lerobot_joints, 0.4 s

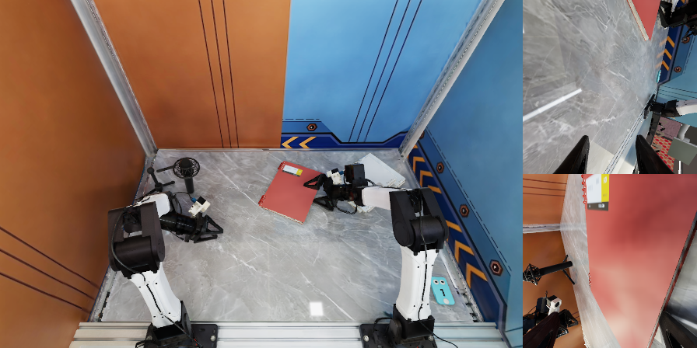R joints 7 125 75 2 -48 50, 478 -115 53, 35 79 -51, -19 -47 -86, 94. L joints 13 110 64 -61 56 22, 297 231 74, 2 -84 -54, 0 -54 84, 45. Camera -111 77 890, 63 0 -77, 0 -100 0
{"right_j1.pos": 7.3, "right_j2.pos": 125.0, "right_j3.pos": 74.7, "right_j4.pos": 2.0, "right_j5.pos": -47.6, "right_j6.pos": 49.9, "right_grip.pos": 100, "left_j1.pos": 12.7, "left_j2.pos": 110.4, "left_j3.pos": 64.2, "left_j4.pos": -61.2, "left_j5.pos": 55.7, "left_j6.pos": 21.7, "left_grip.pos": 47}

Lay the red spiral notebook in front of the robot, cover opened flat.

{"right_j1.pos": 8.3, "right_j2.pos": 127.4, "right_j3.pos": 77.6, "right_j4.pos": 2.6, "right_j5.pos": -45.4, "right_j6.pos": 52.6, "right_grip.pos": 100, "left_j1.pos": 12.7, "left_j2.pos": 110.4, "left_j3.pos": 64.2, "left_j4.pos": -61.2, "left_j5.pos": 55.7, "left_j6.pos": 21.7, "left_grip.pos": 48}
